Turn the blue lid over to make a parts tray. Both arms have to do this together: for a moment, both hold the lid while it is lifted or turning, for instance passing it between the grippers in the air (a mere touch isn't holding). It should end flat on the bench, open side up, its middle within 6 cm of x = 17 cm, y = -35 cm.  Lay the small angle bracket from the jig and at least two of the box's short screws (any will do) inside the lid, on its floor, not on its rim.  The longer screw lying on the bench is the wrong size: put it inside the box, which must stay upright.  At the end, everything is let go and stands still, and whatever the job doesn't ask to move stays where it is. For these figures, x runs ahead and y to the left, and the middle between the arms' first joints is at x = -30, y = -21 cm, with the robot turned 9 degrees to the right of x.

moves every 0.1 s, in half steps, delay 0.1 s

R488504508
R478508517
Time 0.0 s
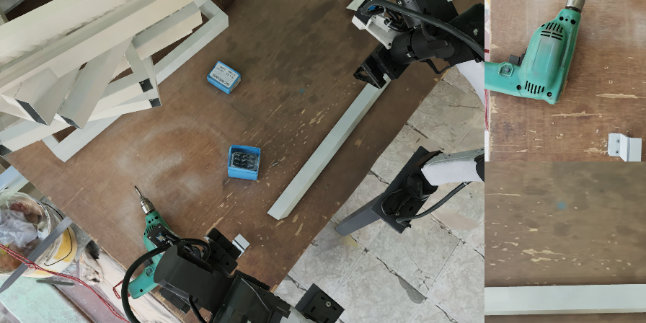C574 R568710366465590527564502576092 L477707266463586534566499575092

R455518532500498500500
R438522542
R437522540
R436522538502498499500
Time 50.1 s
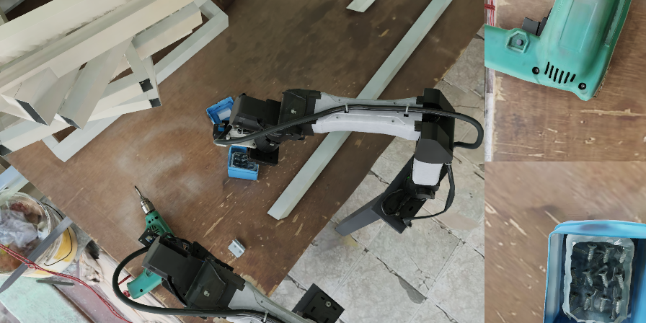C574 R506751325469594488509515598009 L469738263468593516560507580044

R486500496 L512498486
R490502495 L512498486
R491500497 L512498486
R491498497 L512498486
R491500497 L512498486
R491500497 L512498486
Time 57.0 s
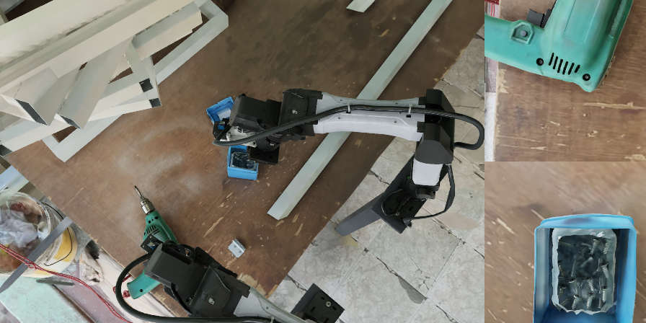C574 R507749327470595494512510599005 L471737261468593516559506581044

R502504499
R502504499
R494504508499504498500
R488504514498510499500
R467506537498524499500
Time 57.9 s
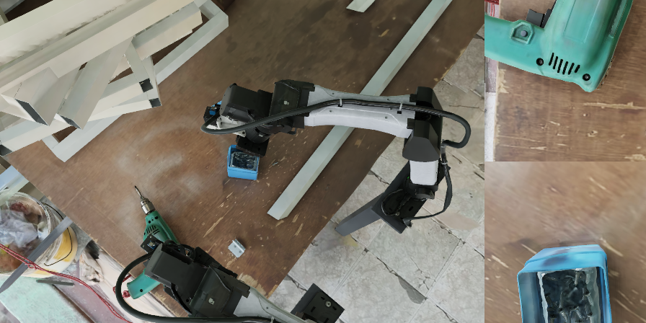C574 R500746333468595496527513595005 L471737261468593516559506581044

R461536572496542493500
R461536577496546495500
R467536569497538497500
R471546576496542493500
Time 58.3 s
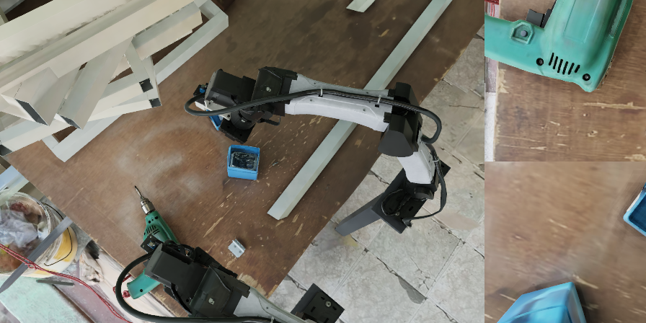C574 R493748342468595501546515588005 L471737261468593516559506581044

R471548582494546494500
R474546573496538495500
R481556577496542493500
R481560581496544493500
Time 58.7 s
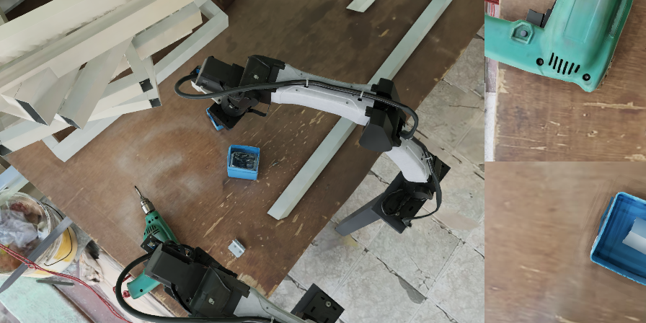C574 R489751351469595505562516577005 L471737261468593516559506581044

R483554568496536495500
R493576559495530489500
R499592551493526485500
R498582540496520487500
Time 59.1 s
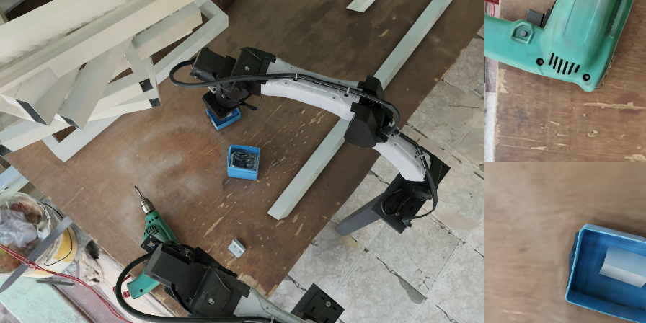C574 R486756359471596507573517566005 L471737261468593516559506581044

R507596531495514483500
R511600522494508481500
R510594520497506482500
R512598519496506480500
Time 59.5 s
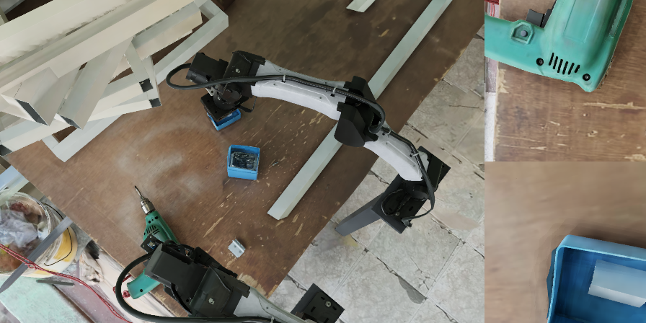C574 R486766361478597506578514561005 L471737261468593516559506581044

R514596519496506480500
R512582517495504485500
R512570517496504487500
R510550518499504490514
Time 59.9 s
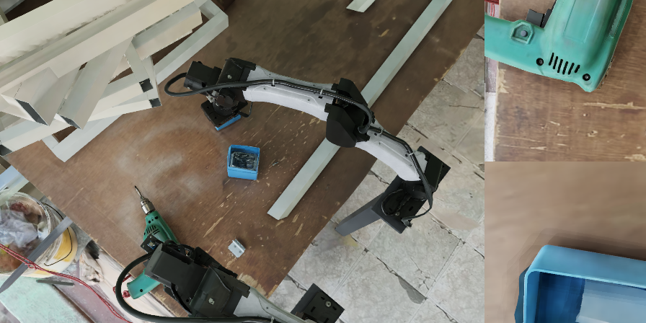C574 R487776360485599503579510561005 L471737261468593516559506581044

R508540519500504494514
R508536519500504494508
R510536518500504494500
R508536519500504494500
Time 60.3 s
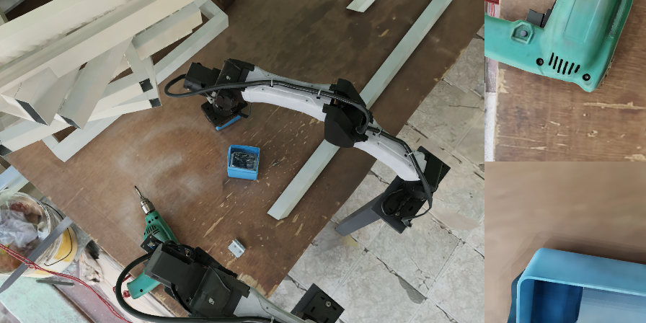C574 R488777360486599503579509561019 L471737261468593516559506581044

R508536519500504494500
R506522519501504498500
R504506520502504499500
R501468523504504507500
R495428525509504516500
R498388520511500522500
R502360512514498525500
R521378487510486514495
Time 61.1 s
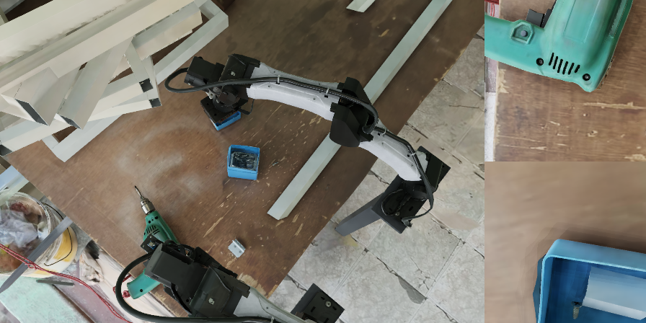C574 R486766361478597506578514561019 L471737261468593516559506581044

R541410464506476500495
R554450450504468486495
R551470441503462482495
R545478442503462482500
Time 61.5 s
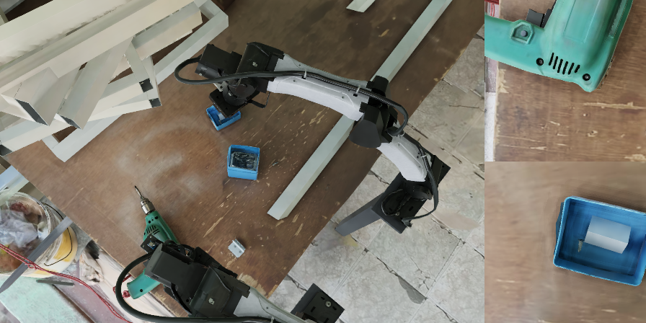C574 R493749355476597506572513568012 L471737261468593516559506581044

R546476444504460486500
R548472446504458486500
R542476454503464489500
R530478455506458494500
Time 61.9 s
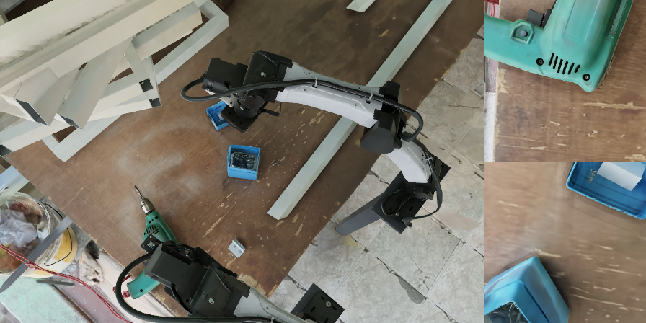C574 R500744345483599503559508581009 L471737261468593516559506581044

R527484452506454494500
R525488446508448493500
R521488446511444497500
R515508454512450492500
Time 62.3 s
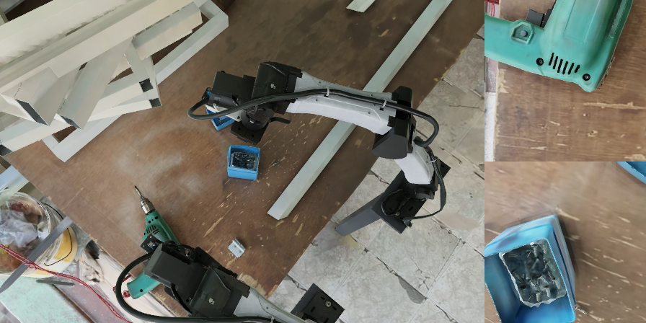C574 R504740336485599502540505592009 L471737261468593516559506581044

R510524464512456490500
R505528482510470491500
R502534493508480491500
R498532499506486492500
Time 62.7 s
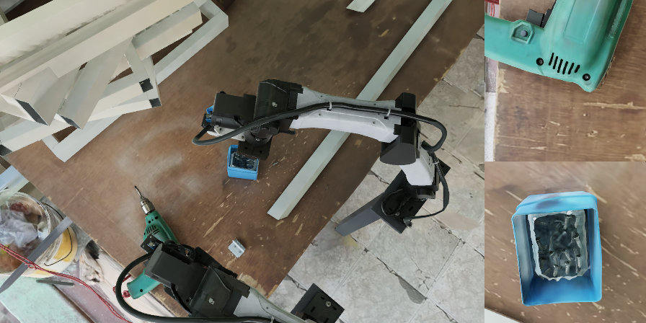C574 R506741329488599503521500598009 L471737261468593516559506581044

R499536498505490490500
R499538496503492491500
R498542499503492489500
R498544501503494489500
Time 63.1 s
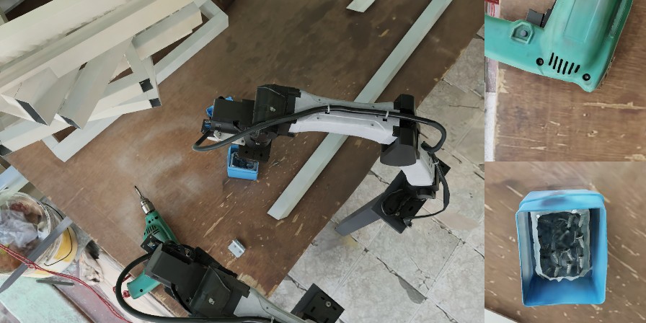C574 R506742328489599504517498598009 L471737261468593516559506581044

R496546501503494489500
R496552499502494487500
R496552499502494487500
R496550501503496489500
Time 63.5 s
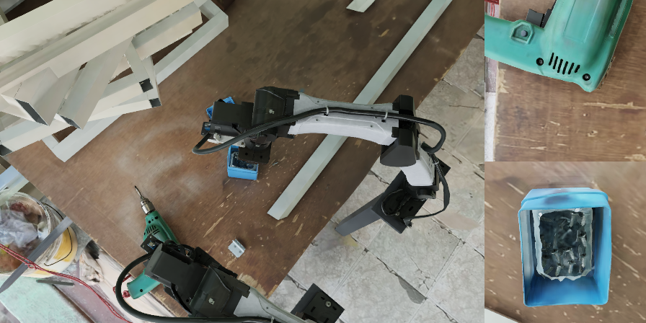C574 R507743328490599504516497599009 L471737261468593516559506581044

R497546503503496489500
R497542503503496489500
R497540503502496491500
R497538503502496491500
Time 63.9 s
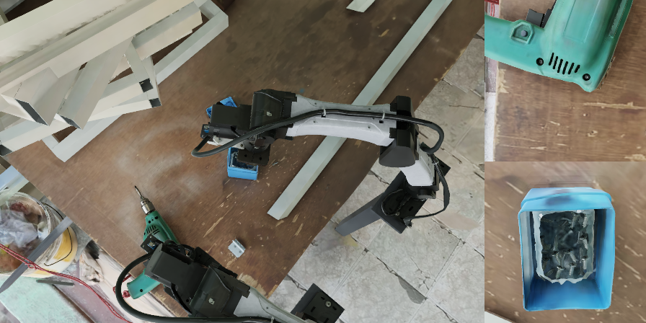C574 R506744327491599505516497599009 L471737261468593516559506581044

R497538503502496491500
R497536503502496491500
R497536503502496491500
R497536505502496491500
R497536503502496491500
R497536503502496491500
R497536503502496491500
R497536503502496491500
R497536503502496491500
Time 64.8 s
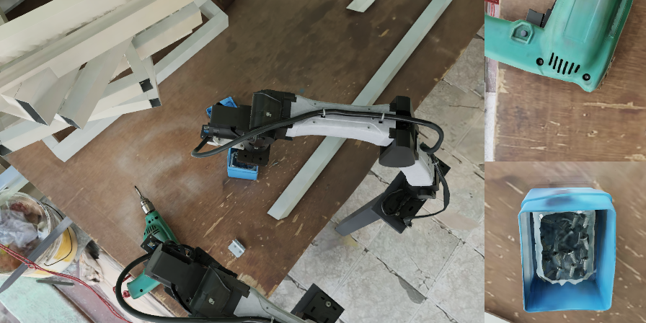C574 R506745327491600505515497599009 L471737261468593516559506581044

R499532502502498491500
R501524502500498494500
R501510502
R499504502
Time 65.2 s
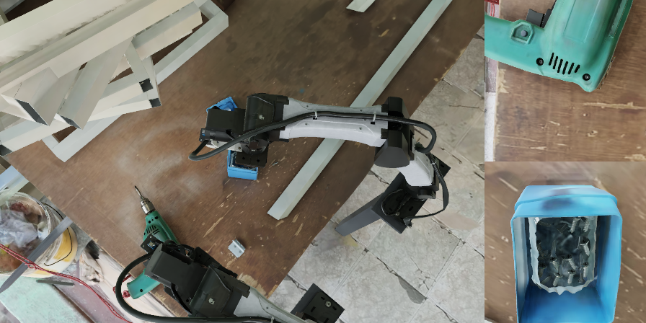C574 R506749328495600505514496599009 L471737261468593516559506581044

hold
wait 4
R489528505501498498500
R480552510505496496500
R479572513506494492500
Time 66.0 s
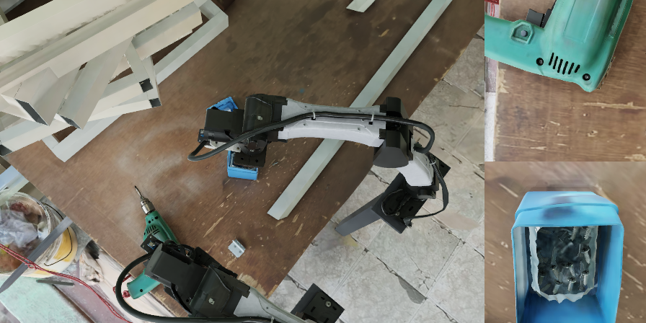C574 R504751328494600506513495599009 L471737261468593516559506581044

R486580515507492489500
R495572510504494486500
R506562506502496485500
R507546504500498487500
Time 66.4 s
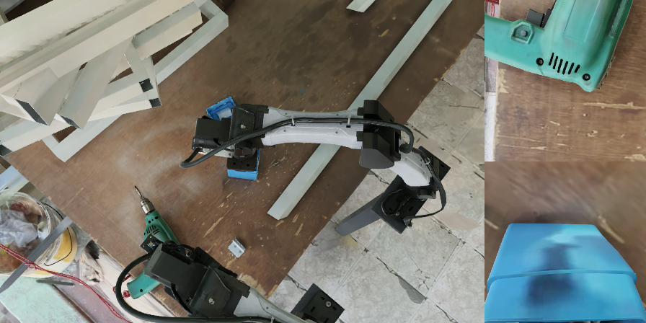C574 R502764329499600508509492599009 L471737261468593516559506581044

R507534504501500489500
R505528503500500492500
R505526503500500492500
R507526502500500492500
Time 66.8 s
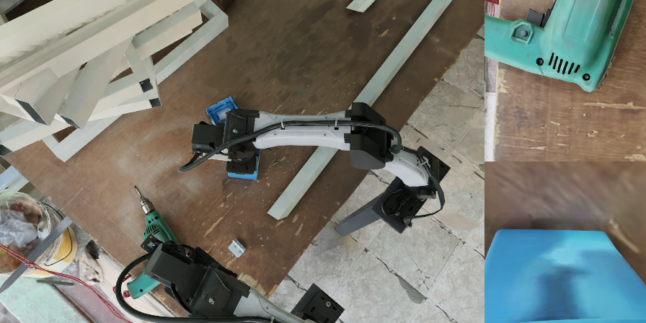C574 R503770329505600507508492599009 L471737261468593516559506581044

R507530502500502492500
R507528502500502492500
R507528502500502492500
R507528502500502492495
R507528502500502492495
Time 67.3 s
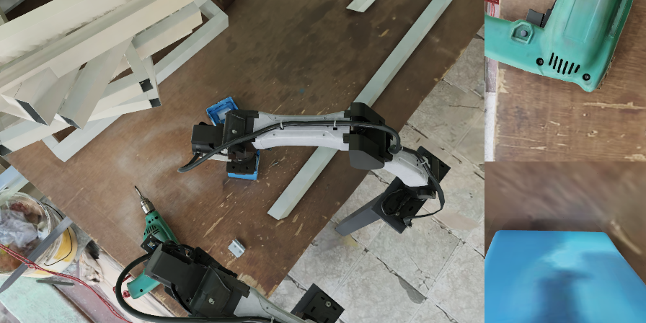C574 R503770329506600507508492599007 L471737261468593516559506581044

R507528504500502492495
R507528504500502492495
R507528504500502492500
R503502503502502499508
R499476504502502506500
R497428505503502518500
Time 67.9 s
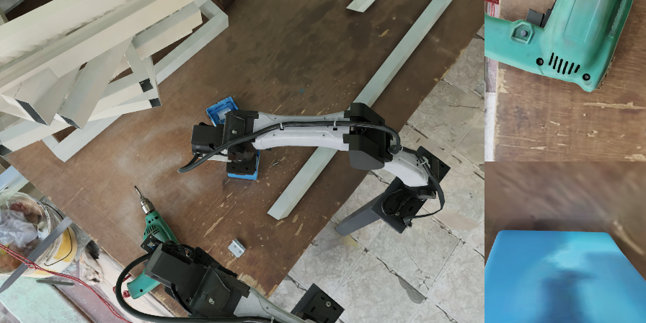C574 R503770329506600507508492599005 L471737261468593516559506581044

R494382506505502530500
R494354506505502538500
R495342506505502543500
R501388504504502528500
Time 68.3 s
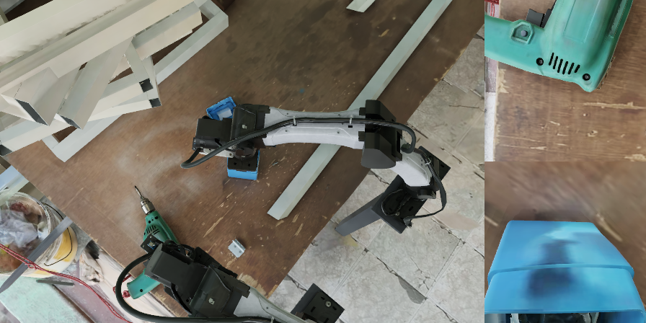C574 R502759329495599509509492599005 L471737261468593516559506581044

R503436503503502516500
R501468504500502508500
R503474503500502506500
R503474503500502506500
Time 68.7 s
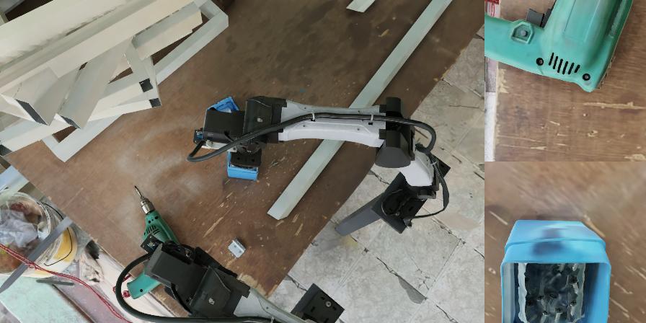C574 R501751330488599510510491599005 L471737261468593516559506581044

R503472503500502506500
R502474501500502506500
R502472501500502506500
R503472503500502506500
R503474503500502506500
R503474503500502506500
R502474501500502506500
R502474501500502506500
R503474503500502506500
R503472503500502506500
R503474503500502506500
R502474501500502506500
R502474501500502506500
R503474503500502506500
R503472503500502506500
R503474503500502506500
R502474501500502506500
R502474501500502506500
R503474503500502506500
R503474503500502506500
R498474509500506506500
R496476514498512509500
R488480529497524509500
R480486544493536512500
R472492561491548513500
R470502568488556514500
R470506568486558515500
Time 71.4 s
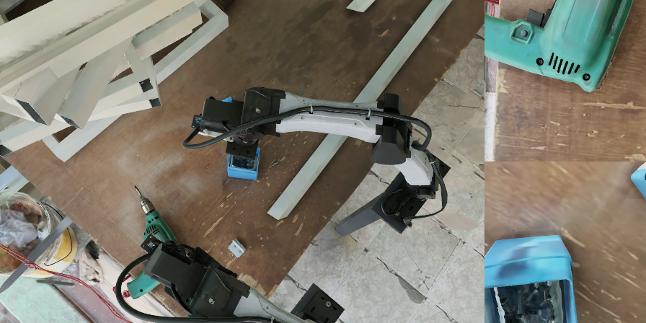C574 R499751336486598511524493597005 L471737261468593516559506581044

R470506568486560515500
R472504567486560515500
R472504567486560515500
R475504568484560515500 L502500506498504501482
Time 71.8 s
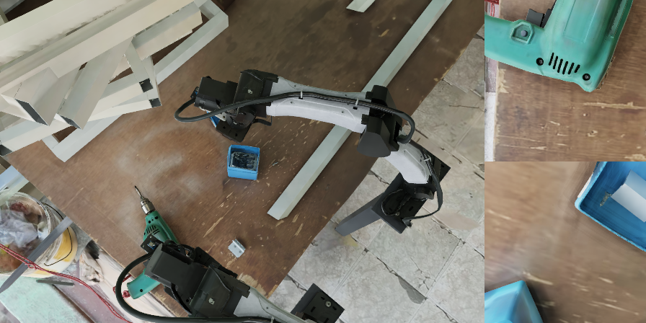C574 R496755347485598510550499586005 L471737261468593516559506581044

R478504572484560517500 L502502512498508501482
R484508572484558515500 L503502530494522502491
R484508572484558515500 L503504543490534503500
R487522560485552511500 L504504561487546506500
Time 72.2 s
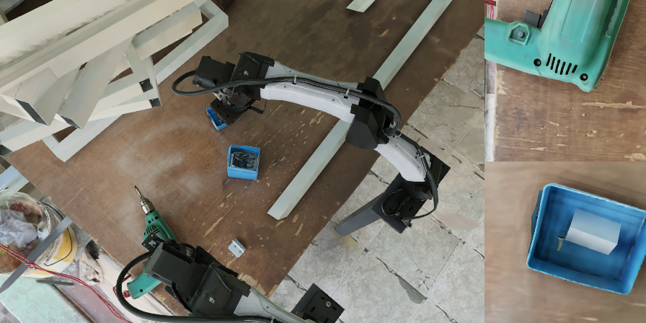C574 R493759358483598510572506569005 L471738263468593517562507578027

R490538549485546507500 L501502566486550508500
R494556529487532500500 L500494569486550510500
R498566515488522493500 L499494565487550512500
R498552509490514495500 L495494552491540511500
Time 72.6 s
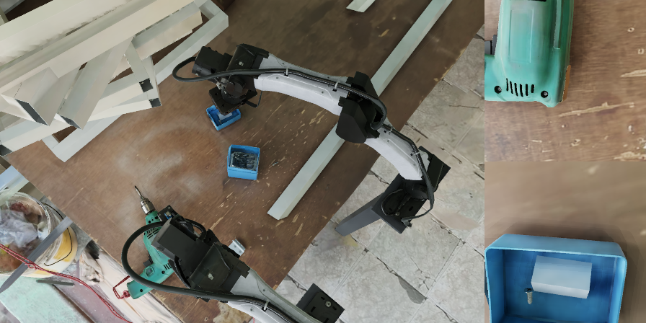C574 R493768365486599507584508553005 L474740272473594519579511560027

R502552506491510492500 L500494554489542512500
R504550507491508492500 L502494562489546512500
R502540508492508494500 L508496573487552512500
R504530507494506495500 L510500574487554512500
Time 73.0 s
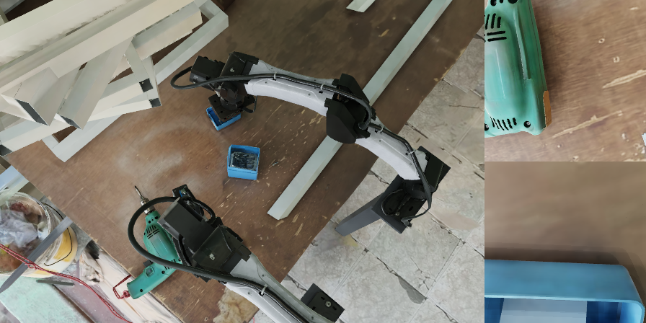C574 R494779365493600504586504551005 L476740280474595520590516540027

R500506508496506501514 L514500573488554514500
R500498508496506501514 L516500574488554514500
R502498508496506501508 L520500573488554514500
R500496508497508503500 L523502575488554514500
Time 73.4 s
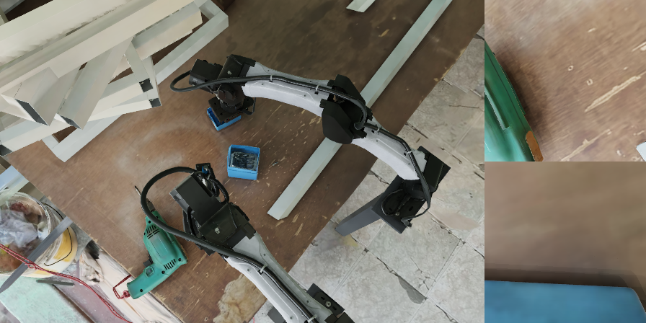C574 R494782364495600503586503551018 L481742291477595521597521513027

R498482509497508505500 L527502573488556516500
R498466509500506508500 L529502575490556516500
R493438512502506514500 L527502569490552516500
R491408513504506520500 L526502563491546513500
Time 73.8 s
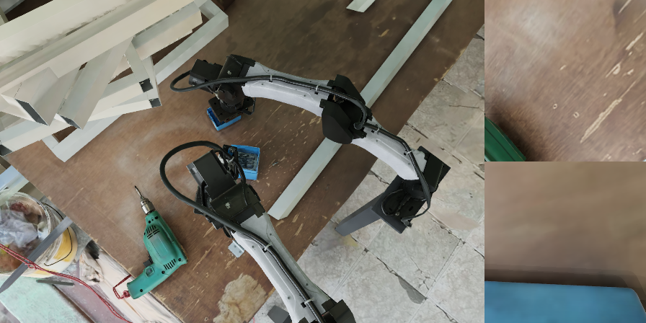C574 R494782364495600503586503551018 L487743301478595522596525485027

R490388514505506524500 L523502554493540512500
R499368525508506527500 L525502553493540512500
R510364534510506526500 L530502556493540512500
R520378538509504522500 L527502555493538512500
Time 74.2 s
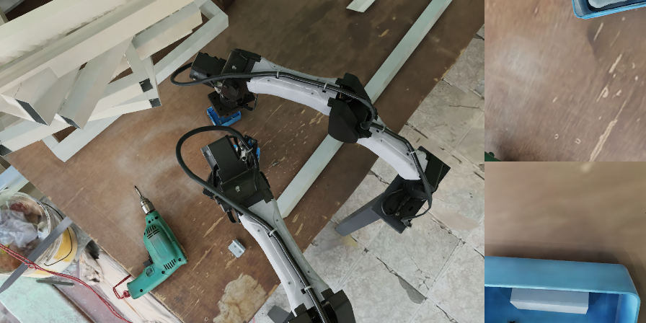C574 R493773366488599506586507551018 L492745307480595522589528464027

R535400548507502515500 L528504552495536512500
R550420554505500509500 L528504550495536512500
R564430558504498505500 L532504551495536512500
R550440541504498505500 L521500542497528509500
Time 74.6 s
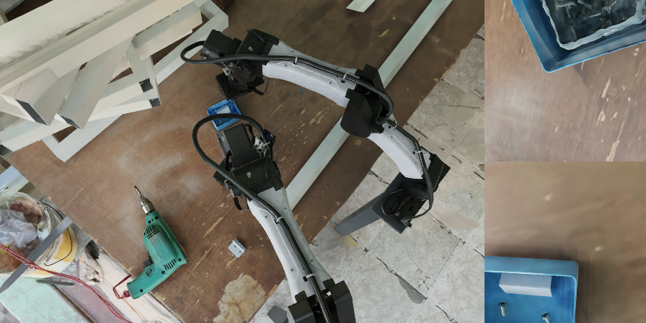C574 R498762373484598509586510549018 L497746313480595523580529448027

R551438537504496505500 L523502541497526509500
R559438536504494505500 L525502542497528509500
R572436543505494503500 L535506548495534510500
R561436542506498505500 L527504540497528509500
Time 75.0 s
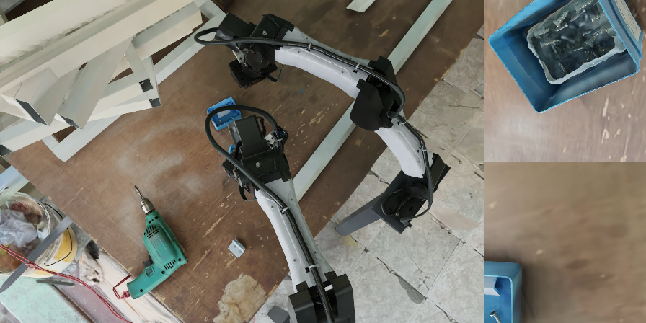C574 R506759380485598510586508551018 L502747317481595523571529436027

R562436538506496505500 L529504539497528509500
R568440532505494503500 L531504541497530509500
R580440536505494503500 L539506547497534511500
R566442532504496505500 L531506539497528509500
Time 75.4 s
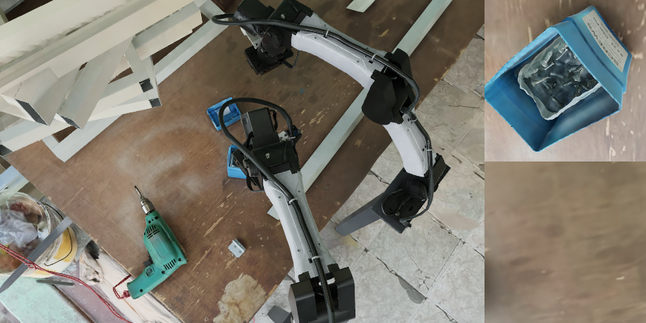C574 R516755387487599511585506552018 L507748321482596523561529426027

R567442528506496505500 L533506538497528509500
R573446522504494501500 L535506540497530509500
R583444525504494501500 L542508542497532509500
R570446523505496503500 L534508536498528509500
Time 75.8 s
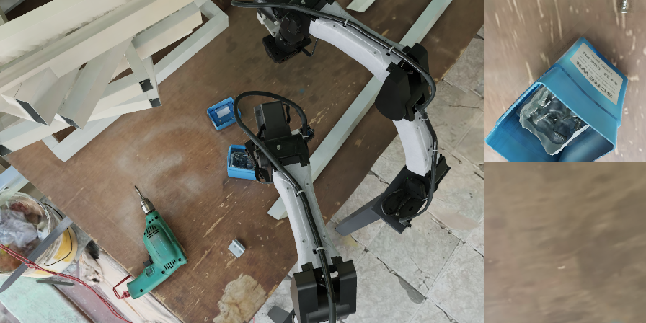C574 R527752392489599511585504553018 L512750325483596523549529418027

R571448520505496503500 L532516536495528510500
R575450513504494501500 L532524536492530509500
R579452514504496501500 L536530537490532509500
R557454508505496503500 L525522528494524506500
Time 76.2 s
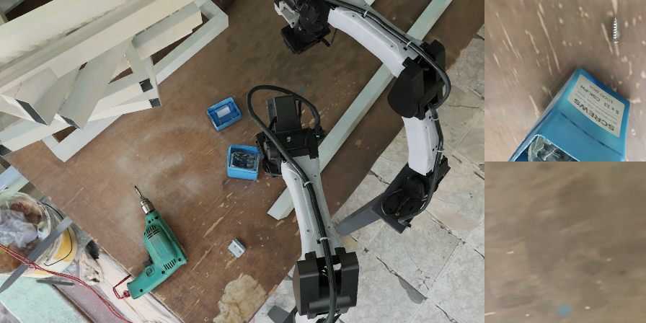C574 R538749397490599512584502554018 L517753329483596522536527411027

R539458503504496505500 L520524525494522506500
R528464496504496505500 L516528526492522507500
R530466495 L518536526491522505500
R529464498 L518536524491520505500
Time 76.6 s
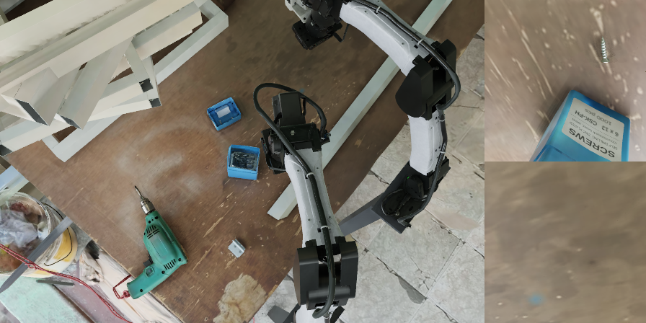C574 R543748398491599512583501556018 L520757330484597519527523406027

R523462499504500505500 L515526523493516504500
R516464497504502505500 L513520523495514506500
R511466497504502505500 L513518521497514505500
R511466497504502507500 L512518519495514504500
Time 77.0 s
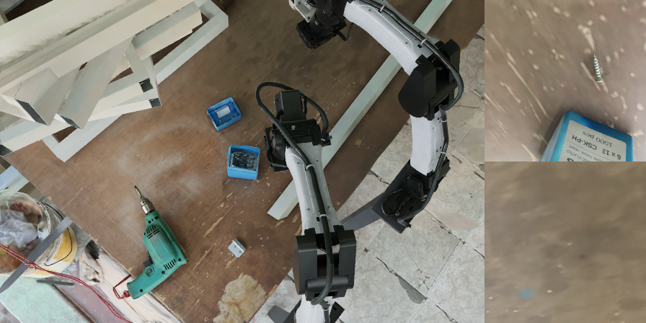C574 R545747398492599512583500556018 L521762331485598516521519404027

R510466497504502507500 L512520519495512504500
R511466497504502507500 L514522519495512504500
R511466497504502507500 L513516515497510503500
R511466497504502505500 L510510514499508502500
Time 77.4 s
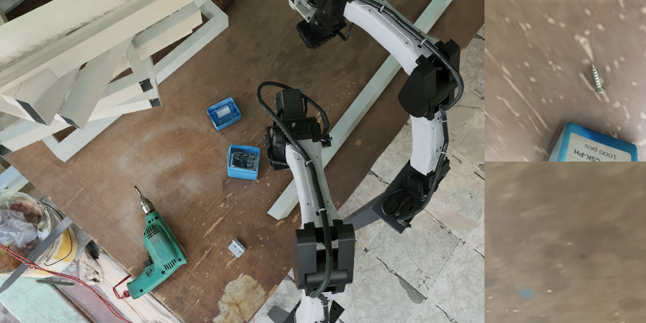C574 R545747398492599512583500556018 L522764332485598514517516403027

R510466497504502507500 L508506514499506502500
R510464497504502507500 L508506514499506502500
R510466497504502507500 L508504514
R510466497504502507500 L510506512
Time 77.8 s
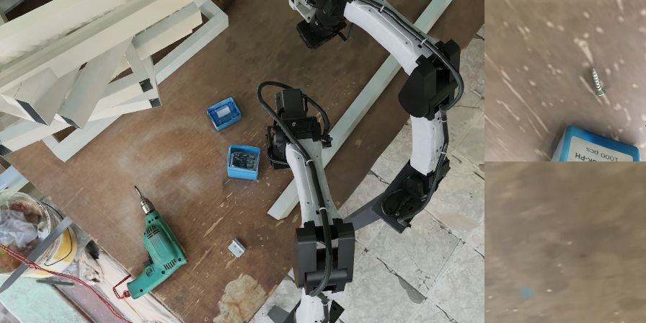C574 R545747398492599512582500557018 L522764332485598514516516403027

R510466497504502507500 L510506512
R510466497504502507500 L510506512
R510466497504502507500 L510506512
R508470498502502506500 L510506512
R505482496 L510506512
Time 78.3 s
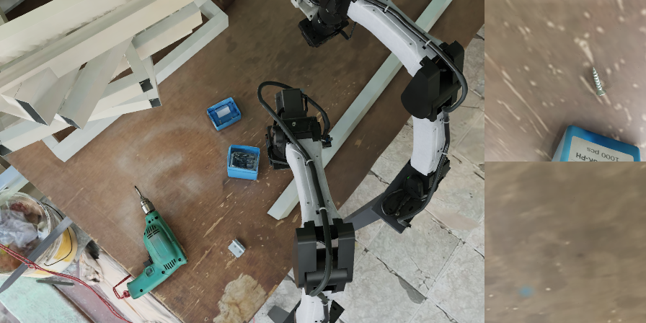C574 R546744398490599514583501556018 L522764332485598514515516403027

R499494498 L510506512
R496496501 L507506508
R498496501 L503502503
R498496501
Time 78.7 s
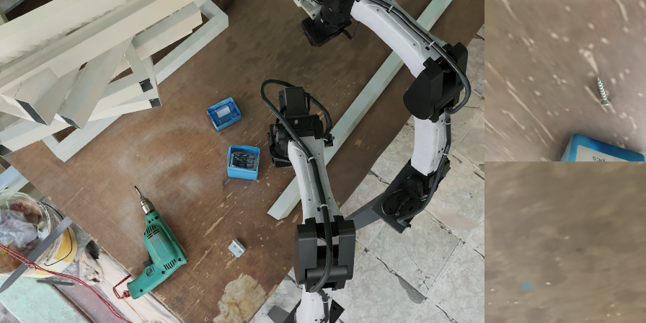C574 R547743398490599513583501556018 L523765334485598514514516402027

R498496501
R498496501
R498496501
R499496502
R499496502
R497496503
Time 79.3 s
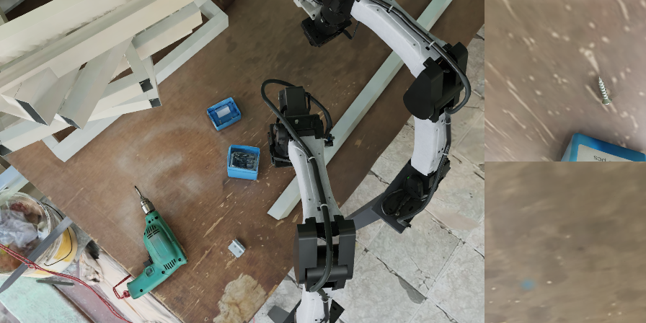C574 R547743398489599513583502556018 L523765334484598514513516402027

R497496503
R497496503
R497496503
R497496503
R497496503
R497496503
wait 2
R500504500
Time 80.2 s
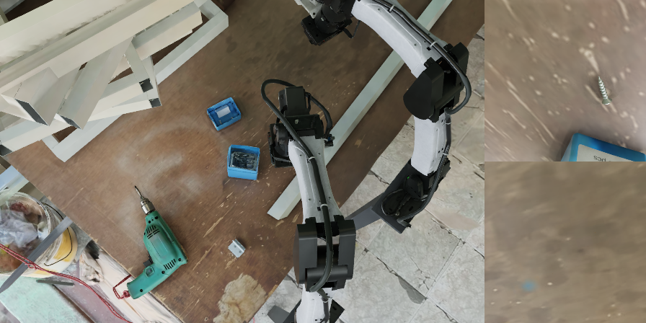C574 R546742398489598514583502556018 L523765334484598513513516402027

R500504500
R500504500 L501520502496498499500
R500504500 L503540503491496498500
R500506500 L504560501487494498500
R500504500 L507570496485492498500
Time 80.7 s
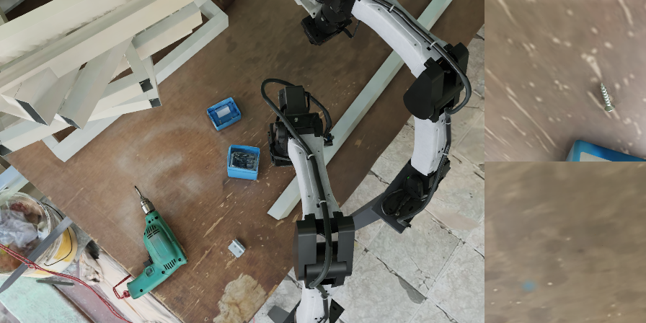C574 R546742398489598514583502556018 L523768334484598511513513402027

R500504500 L504570493483492499500
R500504500 L503568489483494499500
R500504500 L499556490487494500500
R500506500 L499542490489496499500
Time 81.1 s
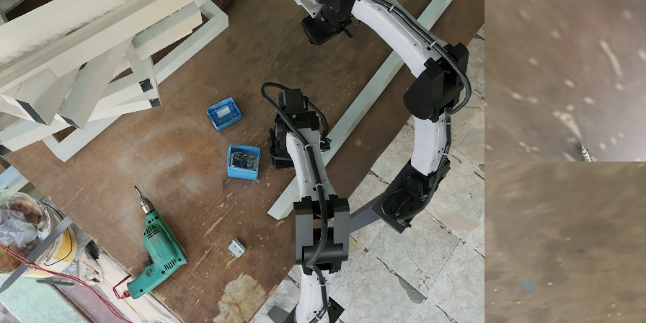C574 R546742398489598514583502556018 L524779333485599501515503401027

R500504500 L500532492492496500500
R500504500 L500532492492496500500
R500504500 L500534492492496500500
R500504500 L501536489491496498500
